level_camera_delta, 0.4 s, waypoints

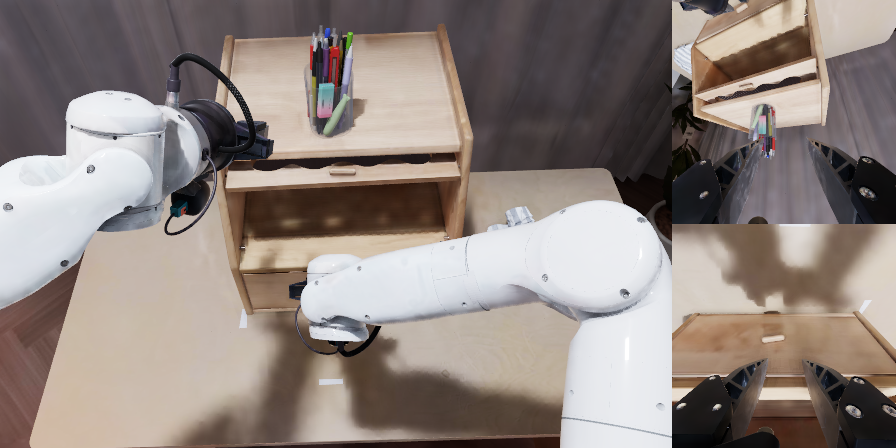R -22 824 467, -1 84 54, -100 1 -2, 41. L -133 475 500, 22 59 78, -96 -1 28, 49. Camera 983, -2 81 58, 100 3 0

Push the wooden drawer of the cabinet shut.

R499487476499499500508 L500500500500500500501
